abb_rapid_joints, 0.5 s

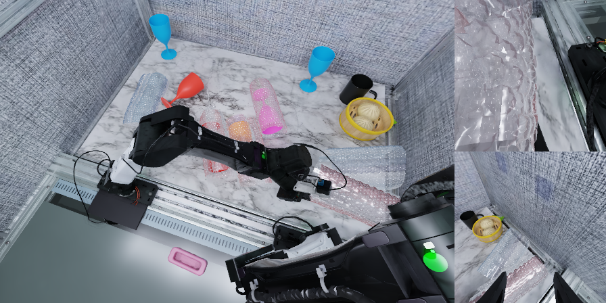R joints -55 39 86 -76 -10 -6, 109 -410 390, 63 -61 -49, -69 -72 0, 50. L joints -71 129 88 -1 21 19, 133 -267 63, -11 -78 -62, -99 15 -2, 1. Camera -91 -80 710, 41 13 -90, 30 -95 0
T_ROB_R: MoveAbsJ [-55.1,39.0,85.7,-76.3,-9.9,-5.7], vmax, fine, tool0;
T_ROB_R: g_MoveTo 49.6;
T_ROB_L: MoveAbsJ [-70.8,128.8,88.4,-1.4,21.0,18.6], vmax, fine, tool0;
T_ROB_L: g_MoveTo 1.1;

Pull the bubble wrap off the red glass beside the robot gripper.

T_ROB_R: MoveAbsJ [-57.0,39.0,86.3,-73.4,-12.6,-6.4], vmax, fine, tool0;
T_ROB_R: g_MoveTo 50.3;
T_ROB_L: MoveAbsJ [-71.1,129.9,87.7,-1.4,21.9,18.7], vmax, fine, tool0;
T_ROB_L: g_MoveTo 0.0;
